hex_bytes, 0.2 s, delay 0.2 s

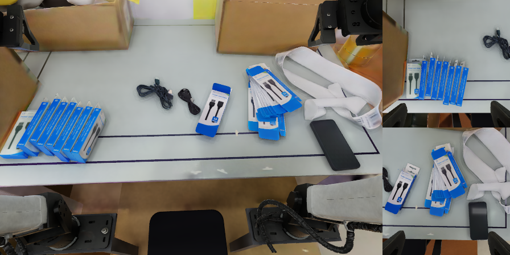R 288 242 366, -1 88 48, 100 -1 5, 94. L -334 245 337, -2 88 48, 100 -1 6, 94. Camera 554, 2 83 55, 100 -2 0

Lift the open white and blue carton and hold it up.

7676D38E47D97FD8550007EF8C08917AD798742130
